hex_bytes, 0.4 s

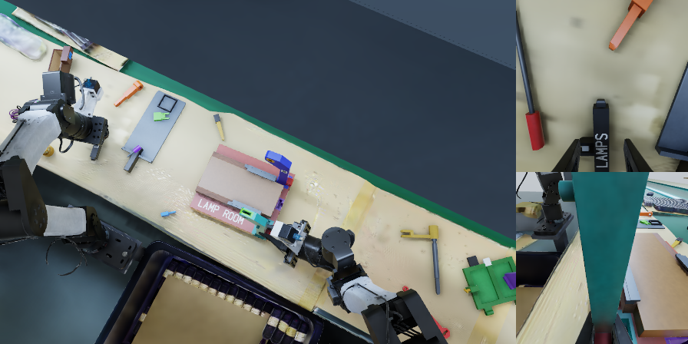R 18 987 139, -88 25 40, 41 0 91, 16. L -408 1018 394, 6 97 23, 98 -1 -20, 43. Camera 1053, 0 96 27, 100 0 0

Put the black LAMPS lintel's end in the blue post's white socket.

800800800800800800FFF8078008B2800800800894
